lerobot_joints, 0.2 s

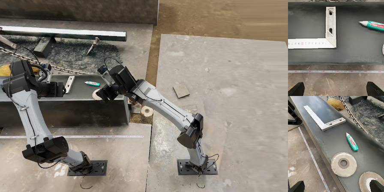R joints 54 114 123 -42 -8 5, 315 167 434, 38 75 -53, 84 -53 -15, 92. L joints 25 90 113 -88 12 22, 307 405 424, 46 -1 -89, 0 -100 1, 88. Camera -114 -36 1091, 50 2 -87, 0 -100 -3
{"right_j1.pos": 53.6, "right_j2.pos": 114.3, "right_j3.pos": 123.1, "right_j4.pos": -41.6, "right_j5.pos": -7.8, "right_j6.pos": 4.9, "right_grip.pos": 99, "left_j1.pos": 24.9, "left_j2.pos": 89.5, "left_j3.pos": 112.8, "left_j4.pos": -87.9, "left_j5.pos": 11.5, "left_j6.pos": 22.2, "left_grip.pos": 95}

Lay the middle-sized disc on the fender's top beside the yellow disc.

{"right_j1.pos": 53.4, "right_j2.pos": 114.8, "right_j3.pos": 123.3, "right_j4.pos": -41.9, "right_j5.pos": -8.3, "right_j6.pos": 4.6, "right_grip.pos": 100, "left_j1.pos": 24.9, "left_j2.pos": 89.5, "left_j3.pos": 112.8, "left_j4.pos": -87.9, "left_j5.pos": 11.5, "left_j6.pos": 22.2, "left_grip.pos": 96}
